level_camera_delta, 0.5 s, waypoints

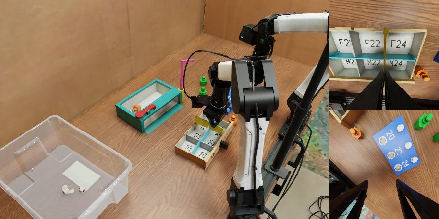R 363 642 915, -8 100 -3, -33 0 94, 59. L 185 706 716, -4 100 0, 55 2 84, 3. Camera 779, 0 66 75, 100 0 0

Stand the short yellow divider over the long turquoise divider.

R500500500500500500501 L504500498500500499497
